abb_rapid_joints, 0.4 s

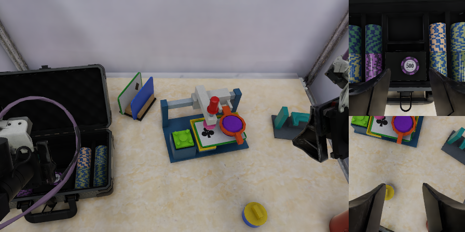R joints -3 61 81 -61 -20 -19, 267 -273 319, 71 32 -63, 42 -91 1, 51. L joints 2 51 35 -21 -4 -4, 283 329 148, 78 10 -61, 13 -99 0, 55. Camera 8 5 719, 61 -2 -79, -1 -100 2
T_ROB_R: MoveAbsJ [-2.7,60.7,80.7,-60.7,-20.1,-18.9], vmax, fine, tool0;
T_ROB_R: g_MoveTo 50.7;
T_ROB_L: MoveAbsJ [2.0,51.4,35.1,-20.7,-4.3,-3.6], vmax, fine, tool0;
T_ROB_L: g_MoveTo 55.1;

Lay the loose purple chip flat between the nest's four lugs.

T_ROB_R: g_MoveTo 50.1;
T_ROB_L: MoveAbsJ [0.3,50.3,23.4,-9.3,-6.8,-4.8], vmax, fine, tool0;
T_ROB_L: g_MoveTo 55.4;
